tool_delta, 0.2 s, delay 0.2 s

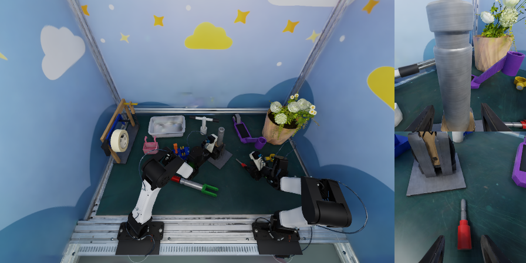R 293 817 452, -53 53 66, 78 1 63, 42. L 122 730 549, 69 -2 73, 73 0 -69, 58. Camera 870, 0 76 65, 100 0 0

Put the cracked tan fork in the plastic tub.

R503501499500501499501 L494499509501497500501
